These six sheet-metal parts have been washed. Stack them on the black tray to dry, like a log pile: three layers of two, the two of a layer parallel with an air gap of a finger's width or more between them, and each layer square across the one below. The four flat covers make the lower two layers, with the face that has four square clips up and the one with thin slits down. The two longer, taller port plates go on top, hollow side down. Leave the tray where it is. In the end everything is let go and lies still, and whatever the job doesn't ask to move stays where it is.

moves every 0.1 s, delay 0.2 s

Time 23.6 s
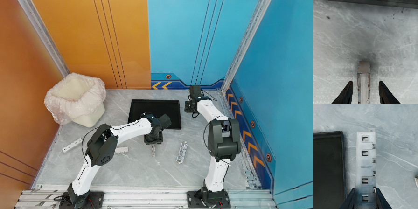C550 R557695403504585552599502489031 L498715354500599512600500505041

hold
R500499500500500500504
L499500500500500501469
R500499500500500500490 L499500500500500501469
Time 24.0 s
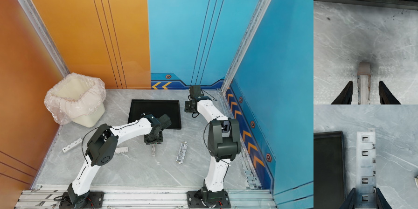C550 R557695403504585552599502489031 L498715355499599512600500505041

L499500499500500501483
R500499500500500500504 L500500499500500500493
L500500499500500500493
R499499500500500500490 L500500499500500500493
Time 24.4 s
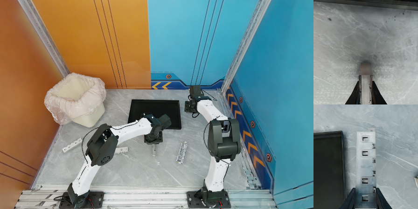C550 R557695403504585552599502489031 L497715355499599512600501505017

R491499499 L500491499
R483498498501499499504 L500482499
R473496496 L500470500
R464496494501499499490 L502458501
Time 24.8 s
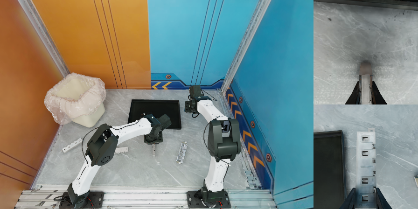C550 R556695403504586551599501489031 L497715355498599512600501505017

R459494492 L495452500
R459493492502501500504 L484452496
R467492494502503500500 L478457493
R468493494502503500490 L470455493
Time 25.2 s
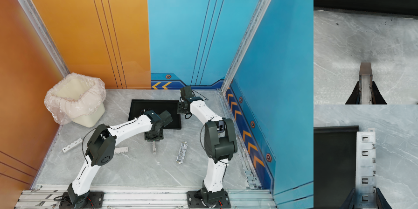C550 R542694401503586552600500495031 L497707355497599512600502505017

R467494494502504500490 L464458492
R463496493501503500504 L458463491
R473500495500503500500 L471471494501501498490
R474505495500504499490 L471475496502502497490
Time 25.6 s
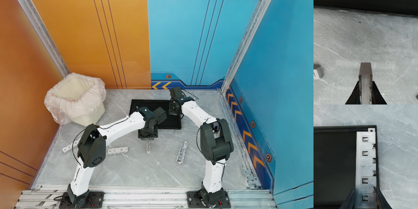C550 R529691399502584554600501496031 L486699353496599511600503506017

R473511494499504498490 L469478497503503497490
R466513493498504498504 L460478495503503497490
R474511495498503498500 L473476500504503495490
R472510494499503498490 L475476503506504494490
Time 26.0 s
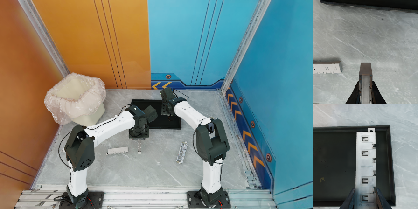C550 R518691397501584555600501496031 L474696351494599509600505506017

R473511494499504498490 L473480503507506495490
R468513494500504498490 L464483502507506496490
R462516493500503498504 L461481504508506495490
R460518491499502497500 L463480507510507495490
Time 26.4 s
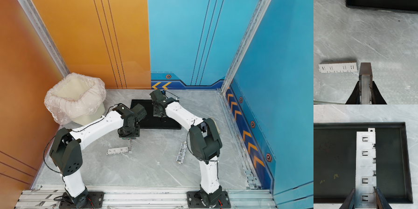C550 R509691395501584555600501497031 L465693351496599511600504505017

R464517492499503497490 L466482507510508495490
R469516494500504497490 L469484507510508496490
R474516494500504497490 L474485507510508496490
R479515495500504497504 L479486507509508496490
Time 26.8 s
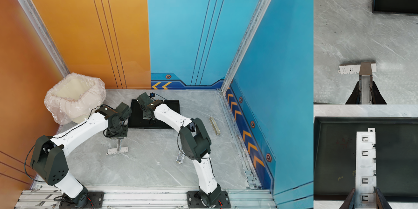C550 R492694393499583555600501500031 L449691351497599516600502502017

R489513497499504497500 L490487507508507496490
R493512497499504497490 L493487507508507495490
R494512498500503497490 L495488506508507495490
R493512498500503497490 L493488505508506495490
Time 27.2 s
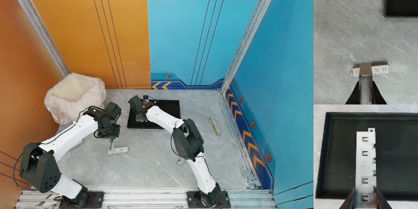C550 R485696391499583555600501500031 L442690352498598520600502498017

R492513497500502496504 L496487505508505495490
R494512497500502496500 L500487505508505495490
R497512498500502496490 L501488505508505495490
R498512498500502497490 L500488505508504494490
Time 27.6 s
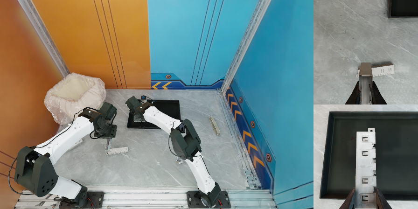C550 R481697391500583556600501499031 L439690352499597522600502495017

R497512499500502497490 L499488506508504494490
R495512499500502497504 L499487506508504494490
R496511499500502497500 L502487506507504495490
R499510499500502497490 L504488505507504495490
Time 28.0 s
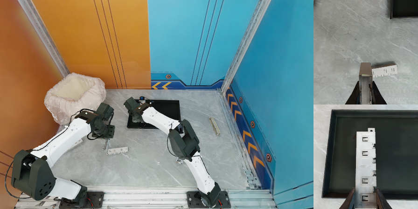C550 R479697390499583556600501500031 L436689352500597525600502493017

R503510499499502496490 L506488505506503495490
R504510500500503496490 L506488505506503495490
R504510500500503497490 L506488505506502495490
R504511500500502497490 L506488505506502495490
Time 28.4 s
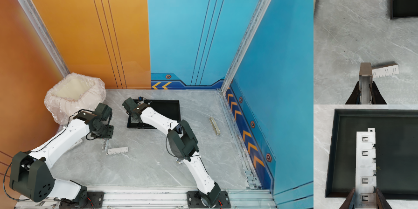C550 R478697390499583556600501500031 L435689352501597525600502491017

R503510499499502497504 L505489505505502496490
R502508499 L504494504503501497490
R502506499499501498490 L502498503
L502499502
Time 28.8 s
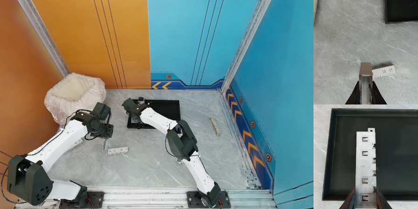C550 R479700390503583556600498498031 L437687353505595530599498490017

R500496500
R499496501501500501504
R499496501501500501490
R499496501501500501493
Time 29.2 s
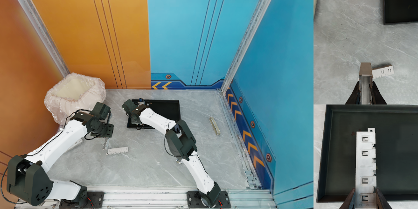C550 R479701390504583555600497498031 L437687354506595530599497490017

R499496500501500501493
R499496500501500501493
R499496501
R499496501
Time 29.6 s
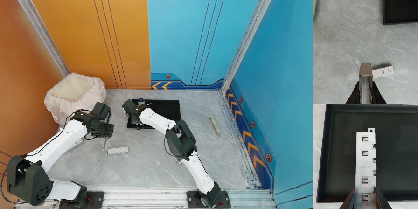C550 R479701390504583555600497498031 L437687354506595530599497490017

R499497501
R498507505500499501490
R497515508499498501490
R497521510
R496527510497497500490
R496530508496497499490
R498528507495497499490
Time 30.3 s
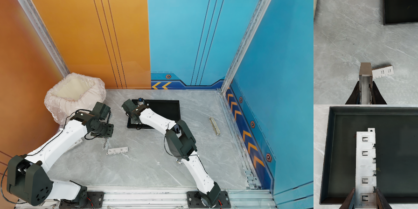C550 R478701391502582557600499498031 L437686354506595530599497490017

R499523507496497500490
R498519506497497501490
R498518506498497501490
R498521505497497501490
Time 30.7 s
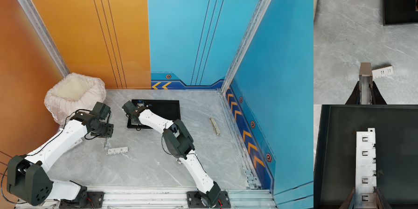C550 R478707393503583555600497498031 L437686354506595530599497490017

R499525504497497500490
R501525502496498499490
R501523501496498499490
R502521499495498499490
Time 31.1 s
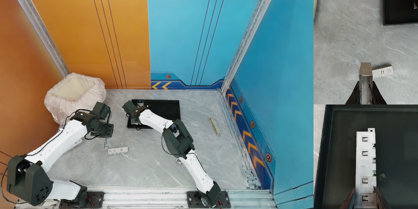C550 R477707394502582557600499499031 L437686354506595530599497490017

R502519499496498499490
R502519499496498499490
R502519500496498499490
R503518499496498499490
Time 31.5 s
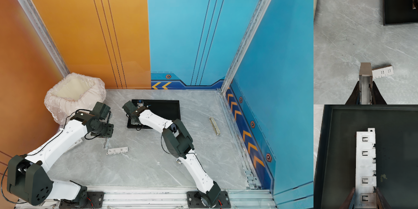C550 R477708394501582557600499499031 L437686354506595530599497490017

R503514498496498499490
R501507498
hold
R499498499
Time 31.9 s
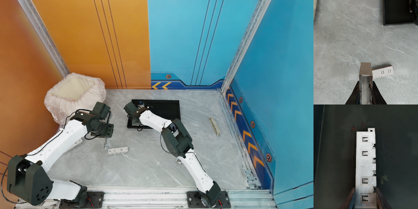C550 R478713394502585553600498500031 L437686354505595530599498490017

R499498500
R499498500
R499498500
R499498500
R499498500
R500498500
R500498500
R500498500
R500498500501500500523
R500498500501501500523
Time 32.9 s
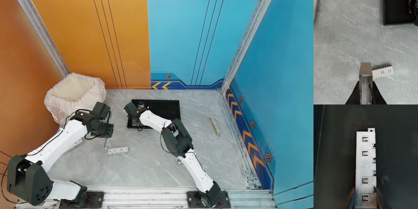C550 R478713394501585553600498501031 L437686354505595530599498490017

R500498501501501500517
R501498501
R501498501
hold
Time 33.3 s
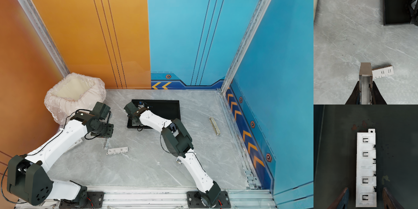C550 R478713394501585553600498501053 L437686354505595530599498490017

R501490501 L508500503500499494490
R501481501 L516500507499498487490
R501469501 L528499512499498481490
R501459500 L536498518499498478490
R504453498500500501500 L540496520499498478490
R506450494499500502500 L542494520499498479490
R507456492498500502500 L537494516500499482490
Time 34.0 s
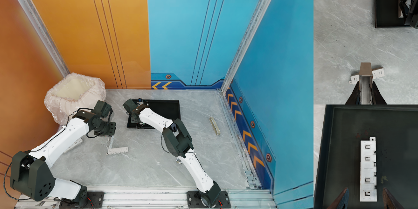C550 R476705395500584554600500501053 L444687357518594528598483493017

R512455482497499508500 L536494514500499484490
R518456473497499514500 L537494512500500485490
R522458467496499518500 L537493513499501486490
R519459469499499522500 L537493512499501487490
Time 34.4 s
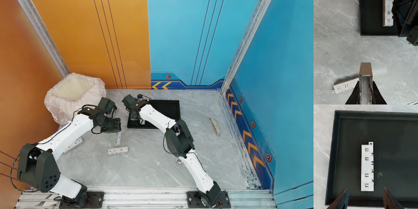C550 R479697391498586551600501502053 L453687362529592527596471496017

R513464471500499524500 L537493512499500487490
R510473470499498523500 L536493510499500487490
R508475469498498524500 L536493510499501487490
R508474468499498525500 L537492510498501486490
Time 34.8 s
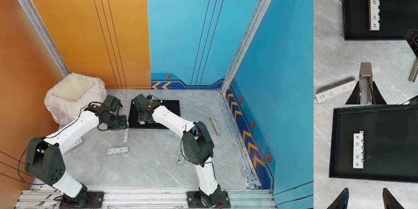C550 R489687380485586549599517500053 L462686365537590525593463497017

R506475471499498524500 L534492509499501487490
R503473472499497525500 L537491508498501486490
R499475475499497526500 L536491507497501485490
R498481479499497522500 L532491506498502486490
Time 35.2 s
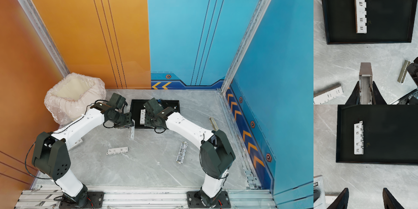C550 R495682370469583547594535499053 L470686368544587523589455498017

R495483481499497521500 L530491505497502485490
R492483485499497520500 L529491504497502485490
R492485486499497519500 L529491504497503485490
R493485489500497517500 L526491503498503487490
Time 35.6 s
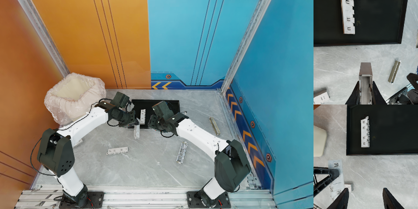C550 R496680364457578545587548499053 L476685369551584521585448500017

R493485492500497515500 L523491501498503487490
R493486493500497514500 L521490501498503487490
R493486493500497514500 L521491501497504487490
R494487492500497513500 L521491502497504487490
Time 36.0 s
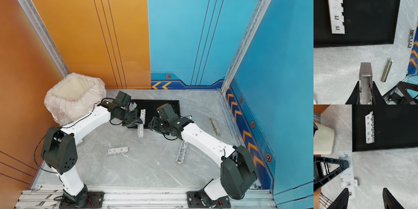C550 R496678361448573544581559497053 L481685370558579518580440503017

R494487492501497513500 L520491502497504487490
R494487495501497512500 L517491501498504489490
R494488497502497509500 L513491500500503491490
R494488499502498507500 L511491500500503492490
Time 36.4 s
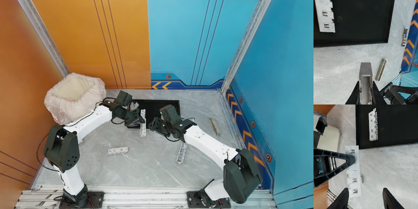C550 R496678359442570543576565497053 L485684371564576514576435504017

R495489498502498506500 L509492500501503493490
R495490498502498506500 L508493500501503494490
R496492498501498505500 L508494499501503494490
R497494499501498503500 L507495499501502495490
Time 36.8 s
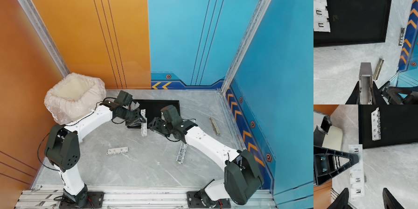C550 R496676358439567543573568497053 L486684371566574513574433504017

R499497500 L504497499500501497490
L502500499
hold
L499502499
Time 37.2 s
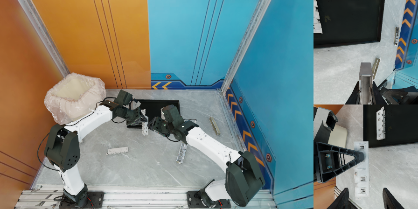C550 R495675358437565542571570499053 L488682371569571513571430502017

L499502499
L499502499
L499502499
L499502499
L498502499
L499502499
L499502499
L499502499
L499501500
R495501500501500499500
R489501500502500498500
R485504501503500498500
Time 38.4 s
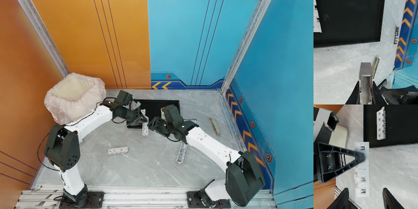C550 R495675358437565542571570499053 L488682371569571513571430502017

R483506502
R486506505
R488509506
R490510506
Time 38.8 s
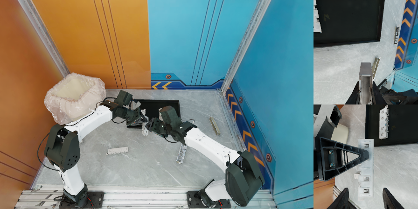C550 R492675357437565543572569502053 L488682371569571513571430502017

R489510505
R489512504
R490512503
R491513503
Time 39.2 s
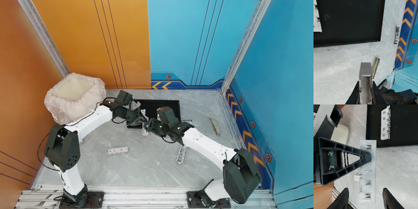C550 R490676358437564544572569503053 L487682371569571513572430503017

R492514503
R493513502
R495513501
R496512501
